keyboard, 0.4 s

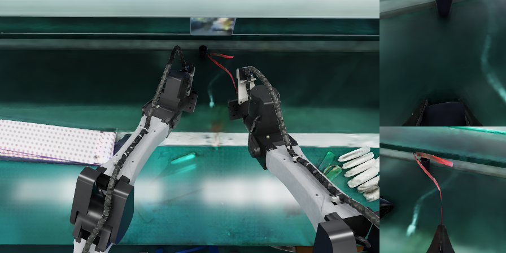R 146 590 329, -14 51 85, 98 -5 20, 1. L -8 674 374, 24 70 67, 94 0 -34, 40. Camera 683, 0 94 35, 100 0 0

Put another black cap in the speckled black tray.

R> x1 L> a17 r38 s24 k1 e2 x30
